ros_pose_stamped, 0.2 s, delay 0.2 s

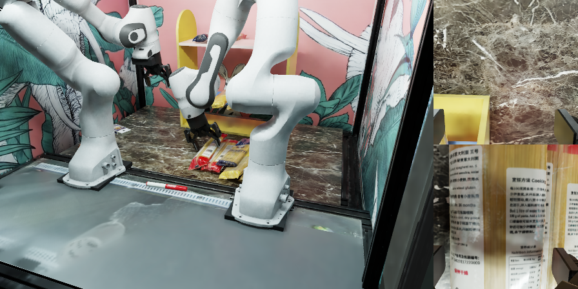R 247 -19 36, 18 -29 -94, 3 -95 30, 85. L 353 251 241, 26 -1 -96, 0 100 -1, 85. Camera -897 -459 598, 86 30 -41, 33 -94 0
right_pose: {position: {x: 0.2469, y: -0.0187, z: 0.0359}, orientation: {x: 0.984, y: 0.028, z: 0.087, w: 0.151}}
right_gripper: {position: 0.0846}
left_pose: {position: {x: 0.3534, y: 0.2508, z: 0.2407}, orientation: {x: 0.000, y: 0.991, z: -0.007, w: 0.133}}
left_gripper: {position: 0.0847}

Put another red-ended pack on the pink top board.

right_pose: {position: {x: 0.2480, y: -0.0213, z: 0.0204}, orientation: {x: 0.984, y: 0.028, z: 0.090, w: 0.150}}
right_gripper: {position: 0.0845}
left_pose: {position: {x: 0.3533, y: 0.2508, z: 0.2406}, orientation: {x: 0.001, y: 0.991, z: -0.007, w: 0.134}}
